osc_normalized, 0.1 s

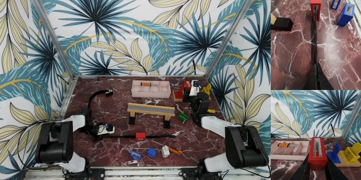R 442 -286 194, 98 1 -18, 1 -100 -2, 30. L 204 208 28, -2 -66 -75, -100 3 0, 3. Camera -116 55 865, 63 -1 -77, -1 -100 1

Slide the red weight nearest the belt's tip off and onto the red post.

[0.067, -0.001, 0.006, -0.002, -0.013, -0.007, 1.00, 0.000, 0.000, 0.000, 0.000, 0.000, 0.000, 1.00]
